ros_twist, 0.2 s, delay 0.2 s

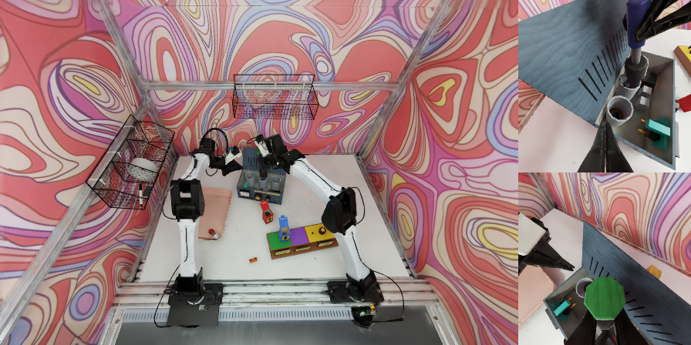R 517 47 203, 62 42 -67, 55 -84 -1, 20. L 530 155 136, 21 -83 -52, -97 -24 0, 0. Camera -121 64 886, 64 -1 -77, -1 -100 0

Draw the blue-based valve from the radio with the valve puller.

right_twist: {linear: {x: -0.001, y: 0.001, z: -0.043}, angular: {x: 0.00, y: 0.00, z: 0.00}}
right_gripper: {position: 0.003}
left_twist: {linear: {x: 0.000, y: 0.000, z: 0.000}, angular: {x: 0.00, y: 0.00, z: 0.00}}
left_gripper: {position: 0.000}
